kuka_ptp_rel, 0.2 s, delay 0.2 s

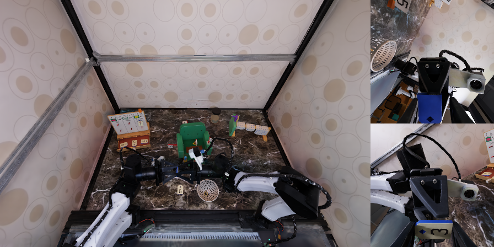R joints 54 86 32 54 -34 30, 160 82 211, 2 100 0, 86 -2 -51, 45. L joints -16 42 17 10 64 -106, 165 103 208, 17 -98 -11, 50 -1 87, 42. Camera -123 63 884, 64 -1 -77, -1 -100 1

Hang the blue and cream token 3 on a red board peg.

R: PTP_REL {A1 0.15, A2 -0.10, A3 -0.01, A4 -0.03, A5 0.15, A6 -0.01}
R: GRIP(38.8)
L: PTP_REL {A1 -0.22, A2 0.29, A3 0.12, A4 0.03, A5 -0.02, A6 0.16}
L: GRIP(42.3)
